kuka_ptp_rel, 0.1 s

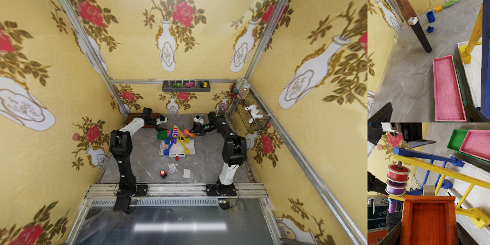R joints 6 106 89 -70 -65 -12, 334 -116 228, -6 91 -41, 31 -38 -87, 63. L joints -9 119 95 -34 54 75, 457 97 176, 19 -85 -49, -94 -1 -34, 86. Camera -134 -53 893, 65 0 -76, 0 -100 -1

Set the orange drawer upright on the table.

R: PTP_REL {A1 -0.69, A2 -1.46, A3 -3.13, A4 0.49, A5 1.06, A6 -4.49}
R: GRIP(22.2)
L: PTP_REL {A1 -0.37, A2 1.38, A3 1.82, A4 -2.60, A5 -1.84, A6 -0.63}
L: GRIP(85.7)
